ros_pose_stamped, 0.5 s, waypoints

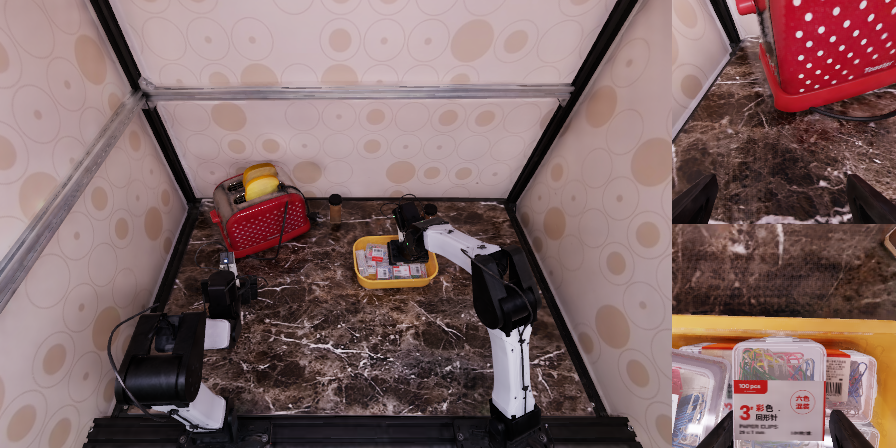R 465 -145 45, 36 2 -93, 7 -100 1, 61. L 375 348 76, 85 22 -47, 18 -97 -14, 94. Camera -123 64 895, 65 -1 -76, 0 -100 0
right_pose: {position: {x: 0.4648, y: -0.1453, z: 0.0446}, orientation: {x: -0.982, y: -0.037, z: -0.183, w: 0.002}}
right_gripper: {position: 0.0606}
left_pose: {position: {x: 0.3747, y: 0.3483, z: 0.0758}, orientation: {x: -0.856, y: -0.043, z: -0.504, w: 0.105}}
left_gripper: {position: 0.0940}

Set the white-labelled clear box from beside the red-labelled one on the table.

right_pose: {position: {x: 0.4646, y: -0.1446, z: 0.0446}, orientation: {x: -0.983, y: -0.038, z: -0.182, w: 0.003}}
right_gripper: {position: 0.0383}
